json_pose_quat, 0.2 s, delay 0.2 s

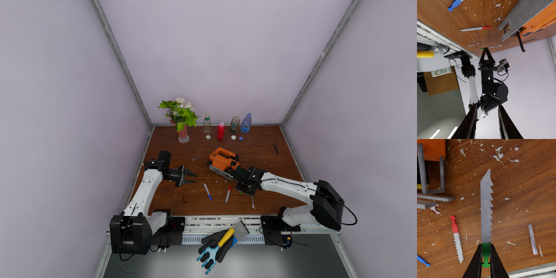R 173 -122 70, 19 1 -98, -40 -91 -9, 10. L 175 150 210, 2 -89 -45, 97 -10 24, 26. Camera -116 87 895, 63 -1 -78, -1 -100 1
{"right": {"position": [0.173, -0.122, 0.070], "rotation": [0.027, -0.973, 0.207, -0.093], "gripper": 0.010}, "left": {"position": [0.175, 0.150, 0.210], "rotation": [0.419, 0.672, 0.525, -0.312], "gripper": 0.026}}

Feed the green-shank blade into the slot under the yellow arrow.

{"right": {"position": [0.160, -0.074, 0.111], "rotation": [0.180, -0.966, -0.075, -0.167], "gripper": 0.000}, "left": {"rotation": [0.419, 0.672, 0.524, -0.313], "gripper": 0.027}}
